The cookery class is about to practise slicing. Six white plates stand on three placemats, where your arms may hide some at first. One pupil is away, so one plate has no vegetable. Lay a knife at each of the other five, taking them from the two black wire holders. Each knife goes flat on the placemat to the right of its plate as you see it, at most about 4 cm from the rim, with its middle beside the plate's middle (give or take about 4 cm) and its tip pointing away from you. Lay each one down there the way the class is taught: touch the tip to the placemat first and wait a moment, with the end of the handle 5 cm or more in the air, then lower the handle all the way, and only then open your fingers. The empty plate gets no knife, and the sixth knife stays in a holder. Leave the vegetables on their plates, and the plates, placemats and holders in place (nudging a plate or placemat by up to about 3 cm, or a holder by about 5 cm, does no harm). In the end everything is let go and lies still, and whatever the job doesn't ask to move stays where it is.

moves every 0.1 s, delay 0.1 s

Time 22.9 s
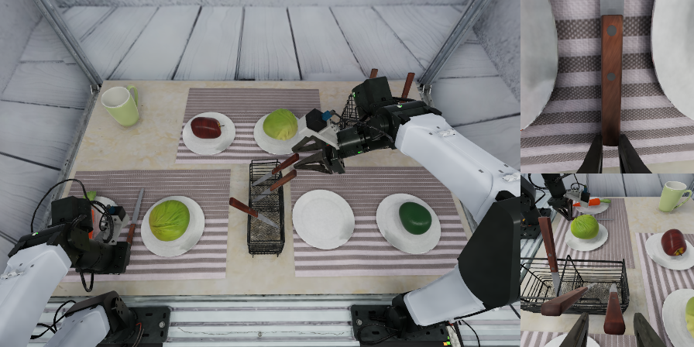C562 R519630330413549498498502600040 L418676283504599509600496498016

L492504505496497505500
L492504505498497505500
L492504505499497505500
L492504505500497504500
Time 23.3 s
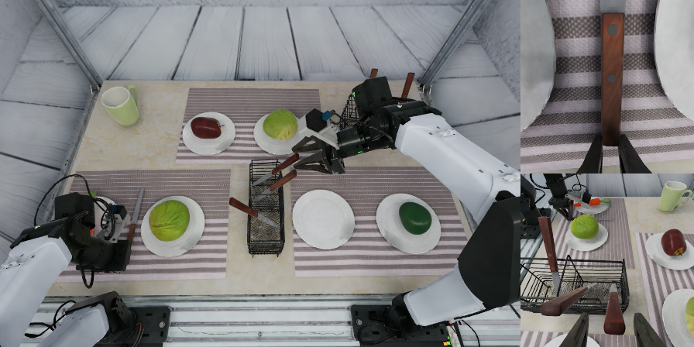C562 R519630330413549498498502600040 L418676283504600505600496498016

L492504505500497504500
L492504505501497504500
L493504505501498504500
L493504505501498504500
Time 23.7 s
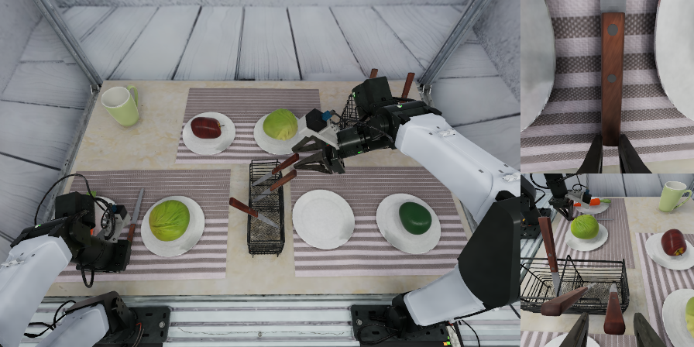C562 R519630330413549498498502600040 L418676283504600505600496498016

L493504505501498504500
L493504505501498504500
L493504505501498504500
L493504505501498504500
L493504505501498504500
L493504505501498504500
R500500500500500500495 L493504505501498504514
R500500500500499500495 L493504505501498504514
R500500500500500500492 L492504505501498505509
R500499500500500500492 L488504505501498507500
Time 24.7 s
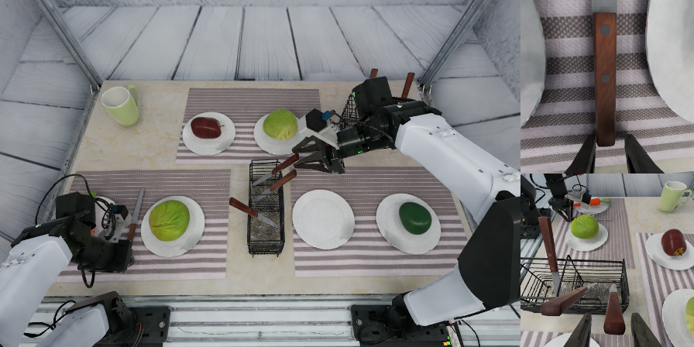C562 R519630330413549498498502600034 L419676283507600505600494498028

R500499501500500500492 L488504505501498507500
R500499501500500500492 L488504505501498507500
R500499501500500500492 L488504505501498507500
R500499501500500500492 L488504505501498507500
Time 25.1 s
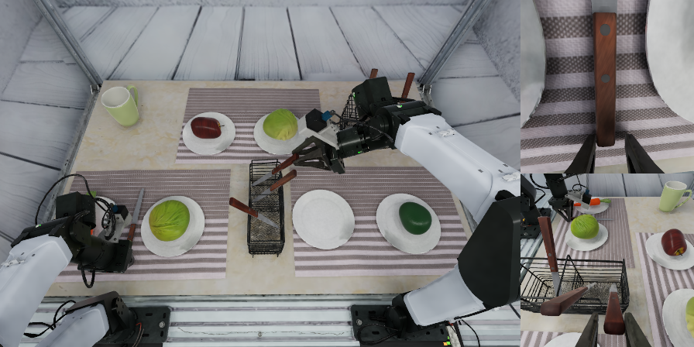C562 R519630330413549498498502600020 L419676283507600505600493498028

R500499501500500500492 L488504505501498507500
R500498501501500500492 L488504505501498507500
R500498501501500500495 L488504505501498507500
R500498501501500500495 L488504505501498507500
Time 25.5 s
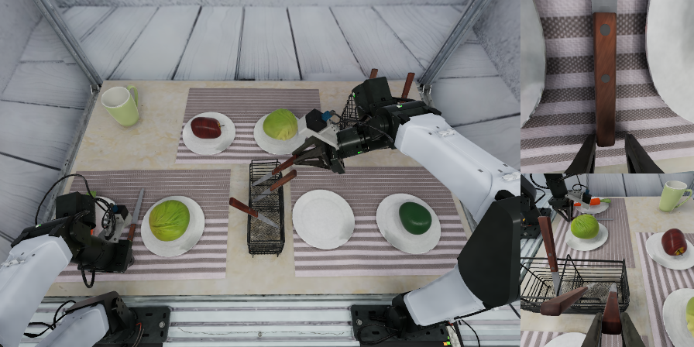C562 R519630330413549497498502600017 L419676283507600505600493498028

R496488501500500497506 L492490503500499505500
R493478502499500494500 L496477500500500503500
R487463502498501489500 L499456503500502503500
R484456499496502485500 L503437509502504502500
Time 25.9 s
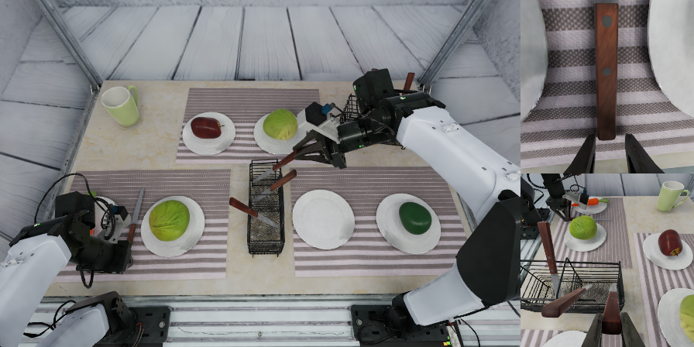C562 R519625332414551499499501600017 L419674282506600503600494498029

R483455494493504483500 L516433517504511502500
R487457493492506482500 L529439517503516501500
R494459492491509483500 L538448517502519500500
R498460491490512483500 L539451519503518499500
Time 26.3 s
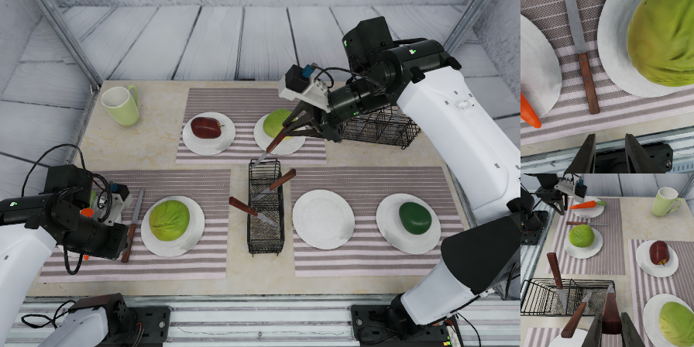C562 R512606333421562500500499600016 L426654288506600508598496480029

R510460485492517487500 L540453523504518498500
R519460479493521492500 L542454525506519497500
R528471476495522496500 L540459524506517497500
R530473477499522500500 L536464522506515497500
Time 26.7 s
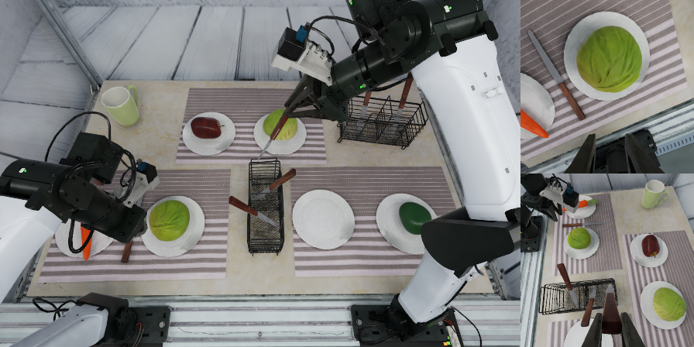C562 R514592330429570509516504599016 L441638296510599509588495453029

R529473479503520503500 L533468520505513497500
R531476490506520505500 L533469520505513497500
R532481499507520506500 L535468520506514497500
R531487504507519505500 L535469520506515496500
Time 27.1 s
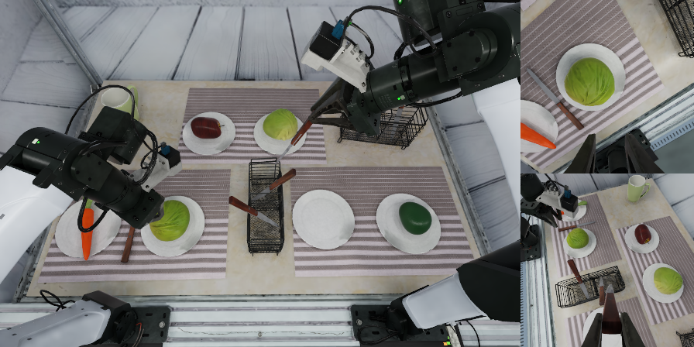C562 R524585323430568523534504594016 L451630300514599509580494440029

R534492509507519505500 L537471520506516496500
R538493512508519505500 L538473519506517496500
R539495514508518505500 L539475518506517496500
R539497514509517504500 L539477517506517495500
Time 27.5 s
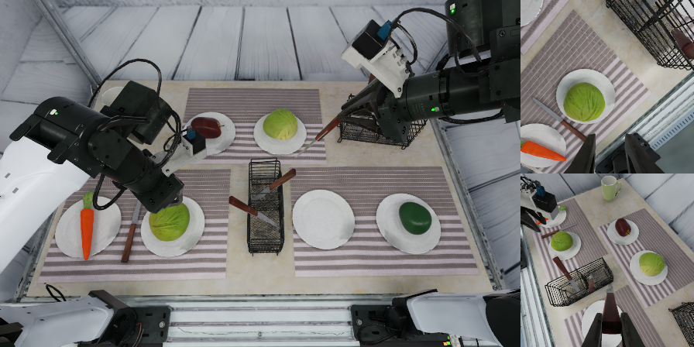C562 R535586325434566536550503587016 L461623304518598510570494429029

R538499513508516503500 L539479518506516495500
R539501512508515503500 L541481518506517495500
R525497509508510503500 L530485514505512496500
R525499507508510503500 L532487513505513495500
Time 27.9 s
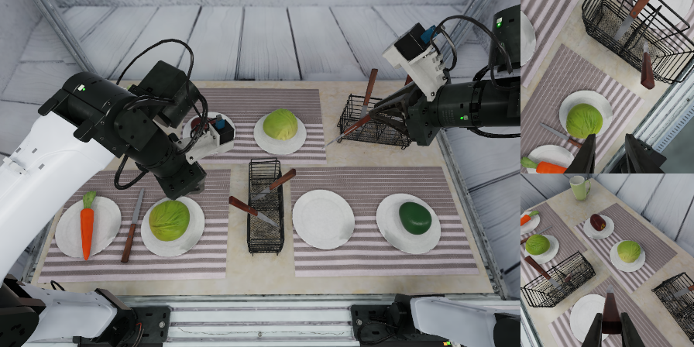C562 R551590329442564550567502574016 L474618309523597509555495417029

R527500505508510503500 L534488513505514495500
R535503504507513503500 L542486517506516494500
R525498504507509502500 L534490513505512495500
R523500502508508502500 L535492512505513494500
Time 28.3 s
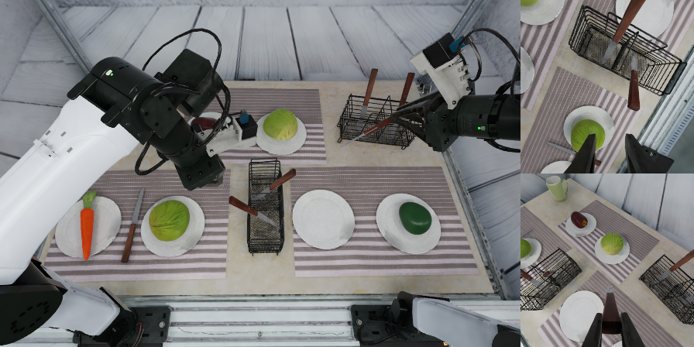C562 R562593330449563559577502564016 L483617312526596507543495410029

R526504501508508502500 L537492512505514494500
R534508499507511502500 L546491516506516493500
R524501501507508500500 L537493513505513494500
R522501501508507500500 L535496511504512494500
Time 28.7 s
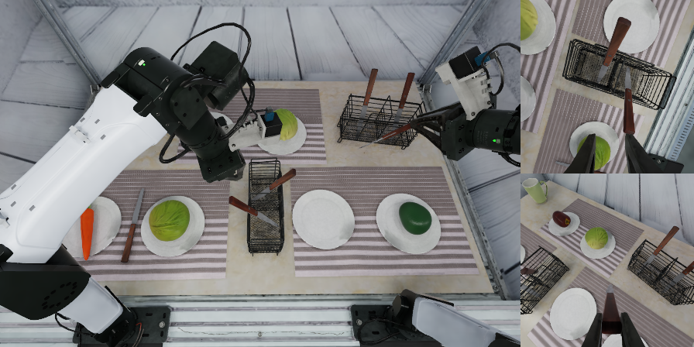C562 R572598330455562564583503555016 L491616314530595506533495406029

R526505500508507499500 L536496510504513494500
R534510498507510499500 L543496513505515493500
R524504500507507499500 L535497510504512494500
R522504500507506498500 L531499507504511494500
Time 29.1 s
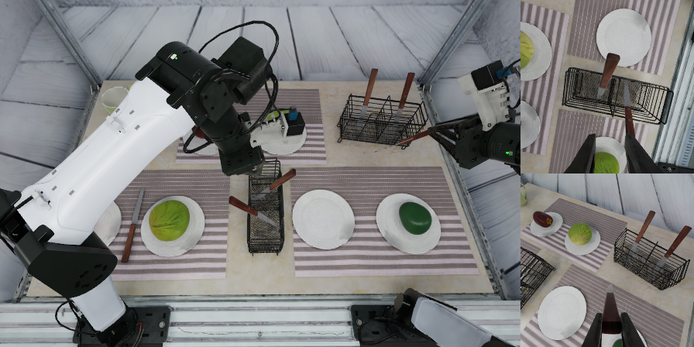C562 R583603329464562570590504543016 L502617317534594503519496402029

R525505500508507498500 L529499507504510494500
R533510498507509498500 L533498508504511493500
R525505499507507498500 L528498508504509494500
R524504500507506498500 L526500506503508495500
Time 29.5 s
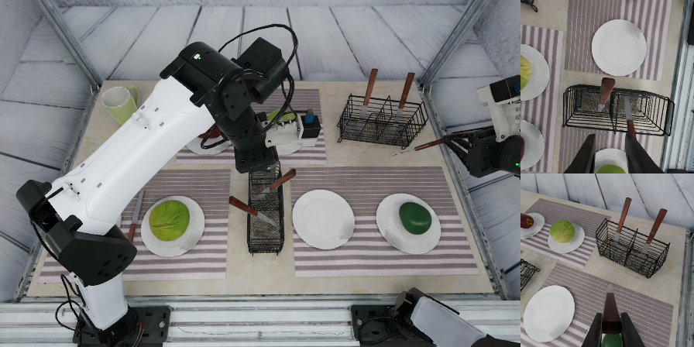C562 R593608328472562574594504532016 L508618318536593501510497401029

R526506499508507497500 L524499506503507495500
R534511497507509498500 L527498507504508494500
R524506499507506497500 L522499506503506495500
R524504500507506496500 L516498504502504496500
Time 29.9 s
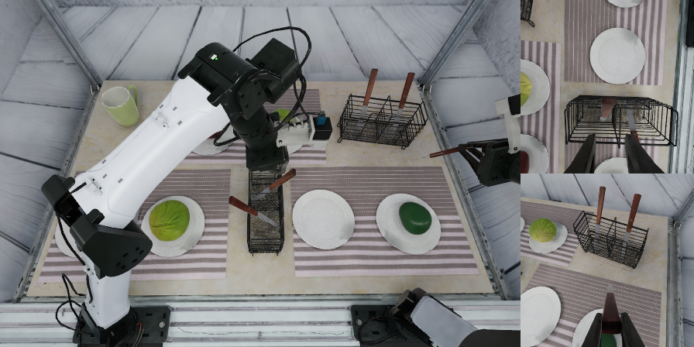C562 R603613326480561577598505521016 L513619319538593499504498400029

R526507500507506496500 L512496504502503496500
R534514498506509497500 L510495504502502496500
R526509500505507497500 L510496504502502496500
R523511502505505497500 L510497504502501496500
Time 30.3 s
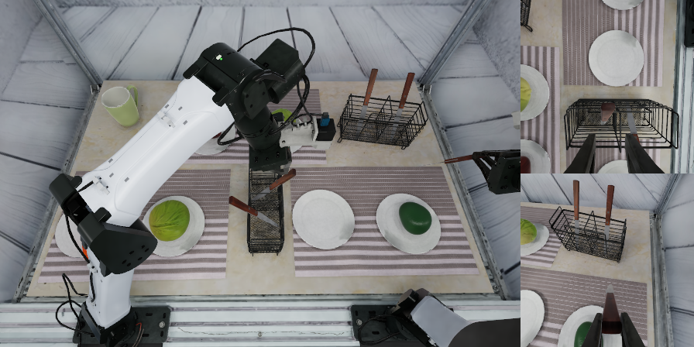C562 R611617324487560579599504513016 L513619318538592499503497400029

R522512503505505497500 L509497504502501497500
R523515501505506498500 L507498503502501497500
R522514501505506498500 L506498502
R514505503505503497500 L503499501
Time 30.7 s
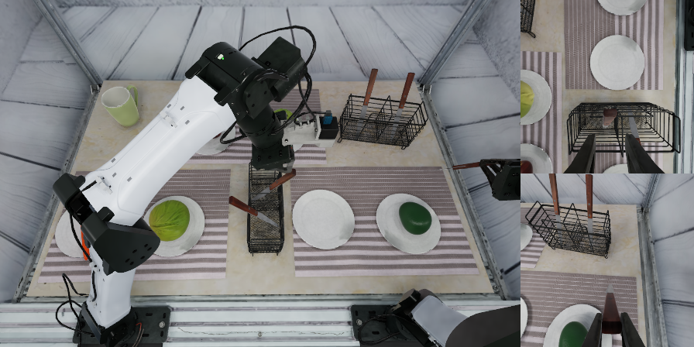C562 R618623323493560580600504506016 L515619319540591499502499400029

R510504504505502497500
R507505504505501498500
R506508503504502499500
R505508503503501499500
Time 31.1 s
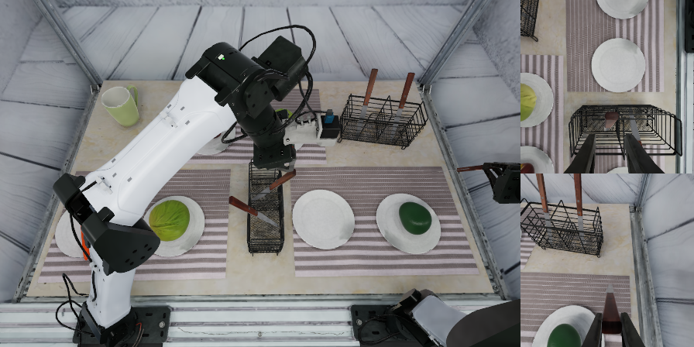C562 R621626323496559581600502503016 L516618320541591500501499400029

R505506503504501499500
R505505503504501498500
R504506502503501499500
R503505503503501499500
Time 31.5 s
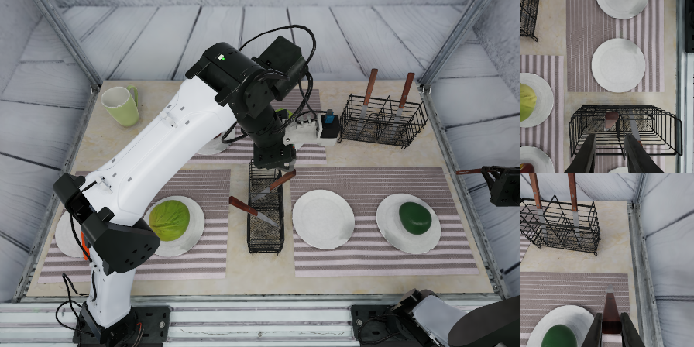C562 R623629323497558581600502502016 L516618320541591500501499400029

R503502503503501499500
R502501502503501499500
R502499502503501499500
R501500502503501499500
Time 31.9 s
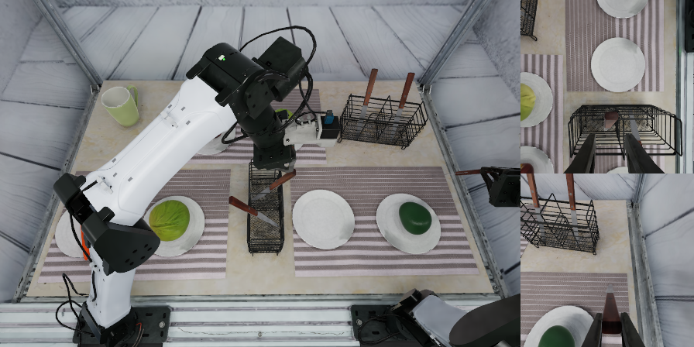C562 R623630323497558581600502502016 L516619319541591500501499400029

R500500502503501499500
hold
R500497502
R500495502503500498500
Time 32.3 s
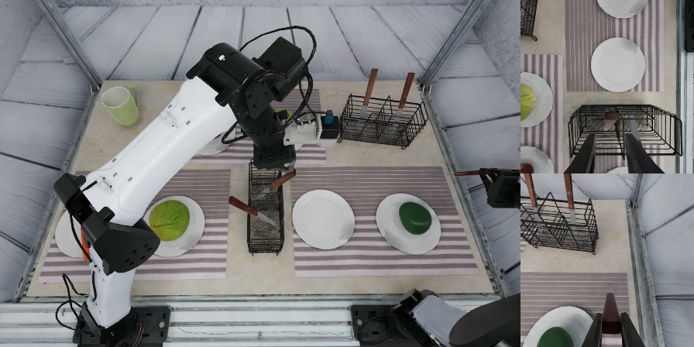C562 R623631324498558582600503501016 L516619319541591500501499400029

R500495501
R498496500
R498497500
R498499500
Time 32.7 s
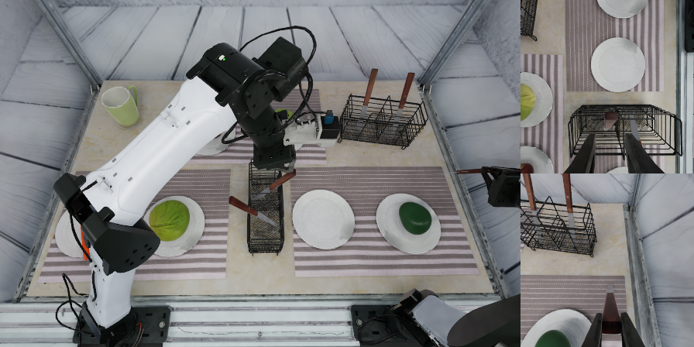C562 R624630324499556583600501500016 L516619319541591500501499400029

hold
hold
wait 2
R500506499 L502506500500500502511
R500511497 L504512499500500505511
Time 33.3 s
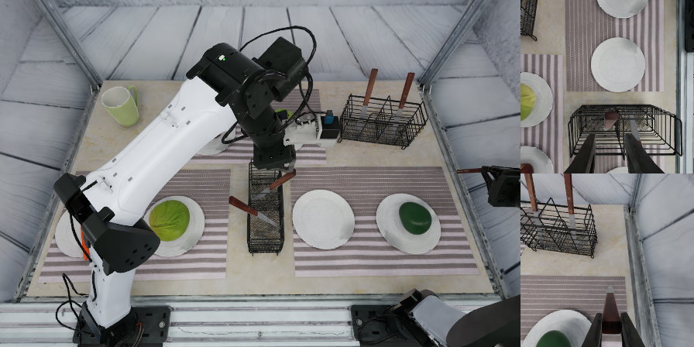C562 R624630324499556583600501501016 L516619319541591500501499400031

R500515491 L508523499500499508506
R502515487 L511533500500499512500
R503511482 L508530503500498511500
R502509480500499497500 L503522506500497508500
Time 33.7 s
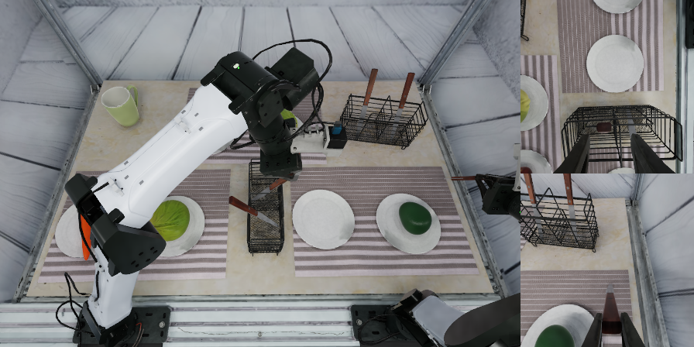C562 R623635320498555583600504500016 L519625317535594498498498400039

R501511478 L498509507501496504500
R499513476 L497501507502496502500
R497513480498498500500 L497501507501496501500
R496513484497498501500 L498501506501496501500
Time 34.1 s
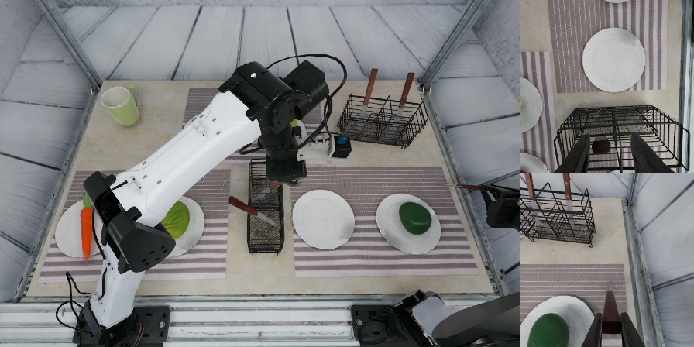C562 R625636315500554584600501499016 L520627317532595498498498400039

R496511489497498501500 L498501506501497501500
R496511492496498502500 L499501505
R496511493496499502500 L499500504
R496511494496500502500 L500500503
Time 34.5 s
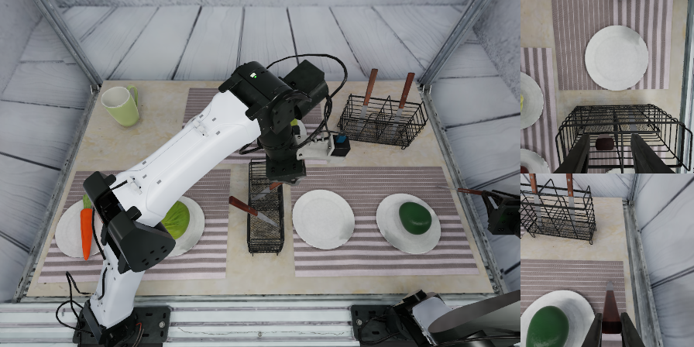C562 R625636313499553585600499501016 L519627318531595499500499400039

R496511494496500503500
R496511494496500503500
R497511494496501503500 L501502500
R497512494496501504500 L501503500
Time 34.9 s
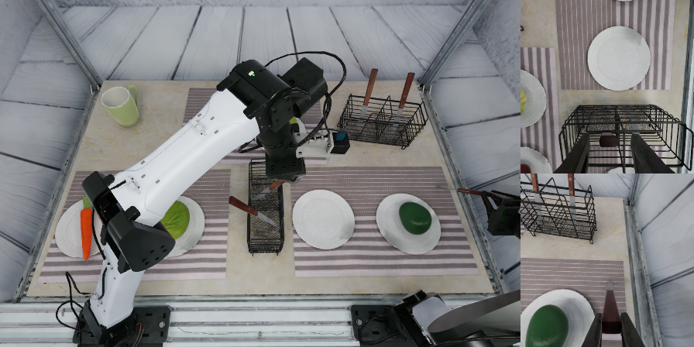C562 R624636313499553585600499502016 L519626318532595500501500400039

R497512494496501504500 L501502499
R497512494496501503500 L500501499
R497511495496501503500
R498509496497501502500
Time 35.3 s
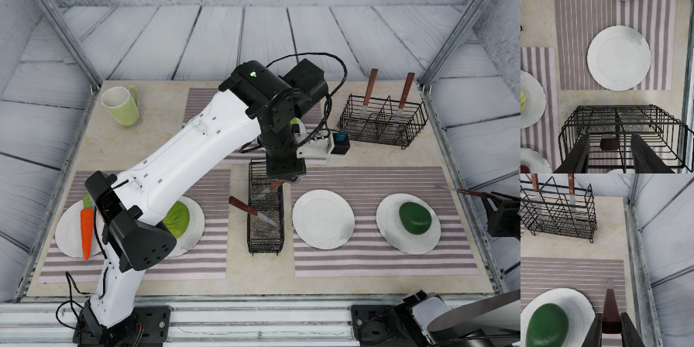C562 R624637312499553585600499502016 L519627319531595500501500400039

R499507497497501502500
R500506497
R501510491493501501500
R501514485489501500500
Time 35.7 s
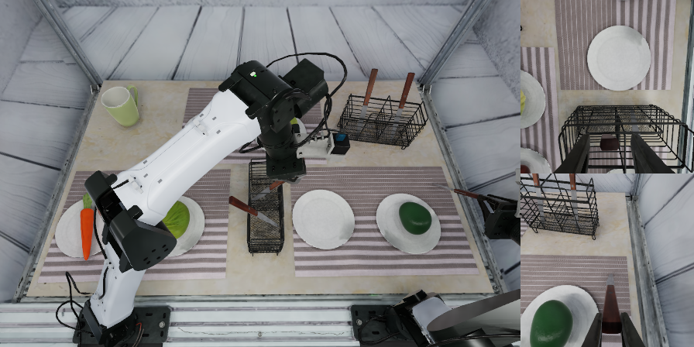C562 R623639311498555584600501502016 L519627319531595500501500400039

R502520476483501500500
R503524471478500500500
R503527468475500499500
R503529467473499498500
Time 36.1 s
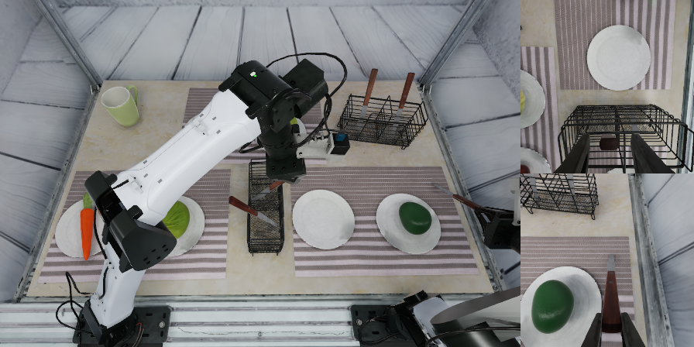C562 R623646304497568573600503501017 L519627318531595500501499400039

R502530469472499498500
R503531471472499498500
R504532474471499497500
R506532477472499496500
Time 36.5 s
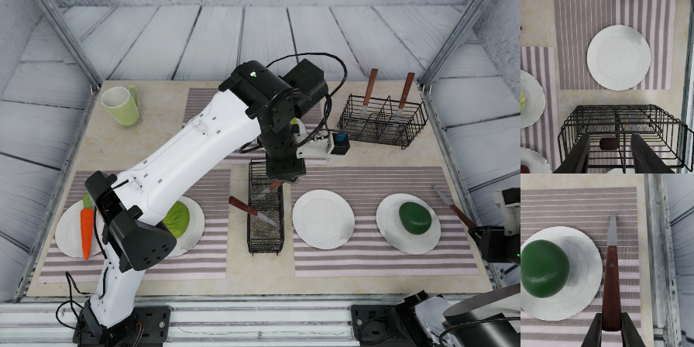C562 R623655296496583556600504500017 L519627318531595500501499400039

R506532481472499496500
R506533482472500497500
R506524487480501497500
R507521489482502497500
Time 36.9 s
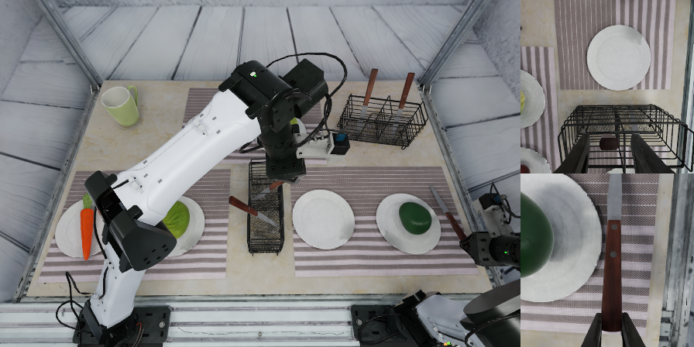C562 R622665291495595532600504503017 L519627318531595500501499400039

R507519492484503496500
R507519495485502497500
R507517497488503497500
R507514498492503497500
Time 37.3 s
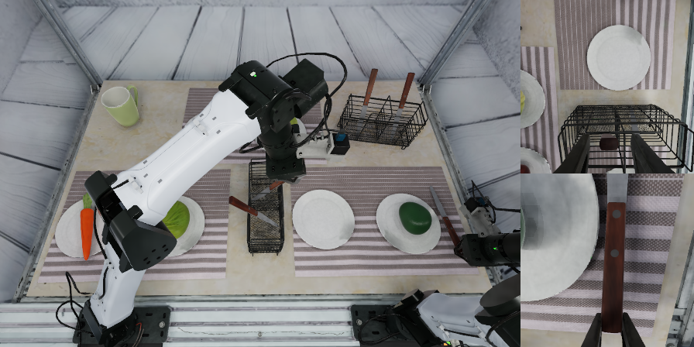C562 R622671289495599517600504503017 L519627318531595500501499400039

R507512499495502496500
R507510500497502496500
R507510501497502497500
R507507503498502497500
